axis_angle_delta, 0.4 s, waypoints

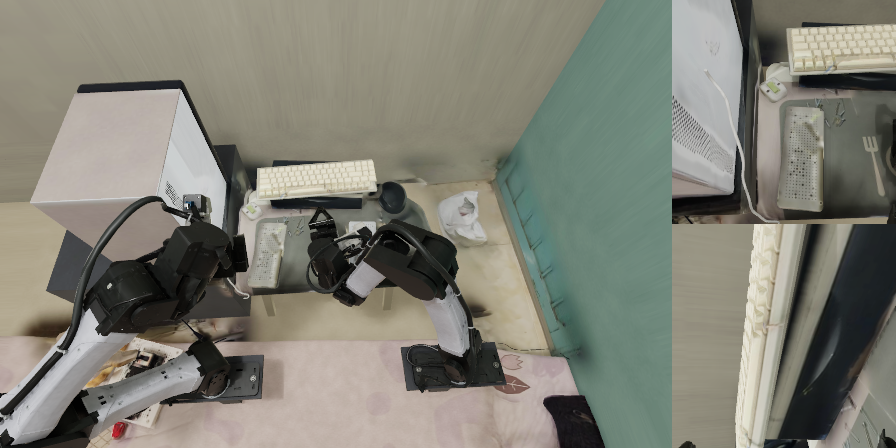R 366 11 107, 99 4 -15, -14 -18 -97, 79. L 190 213 312, 82 -2 -57, -2 -100 1, 91. Camera -187 -7 902, 56 -1 -83, -5 -100 -2

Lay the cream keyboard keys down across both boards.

right position: 3.5 1.4 0.3; rotation: 0.88 -0.47 -0.05 8.9; gripper: 7.6
left position: 0.0 0.0 0.0; rotation: 0.76 -0.15 -0.63 0.3; gripper: 9.2
